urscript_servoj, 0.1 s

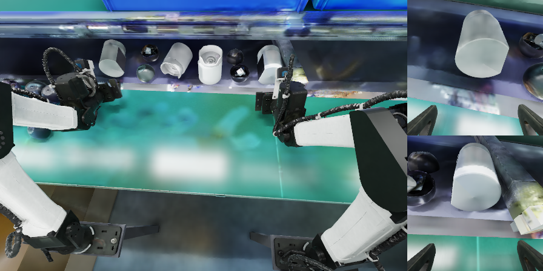R joints 12 114 48 37 13 0, 488 -242 55, 88 -4 -47, 2 -99 12, 94. L joints 9 119 51 42 2 -5, 510 378 52, 90 9 -43, 14 -99 9, 94. Camera 62 -37 601, 42 5 -91, 6 -100 -3
servoj([0.2148, 1.9931, 0.8420, 0.6472, 0.2268, -0.0072]) # right
rq_move(0) # right
servoj([0.1506, 2.0740, 0.8953, 0.7298, 0.0418, -0.0854]) # left
rq_move(0) # left

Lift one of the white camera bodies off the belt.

servoj([0.2189, 2.0485, 0.8953, 0.7587, 0.2421, -0.0262]) # right
servoj([0.1433, 2.1253, 0.9571, 0.8228, 0.0256, -0.1107]) # left
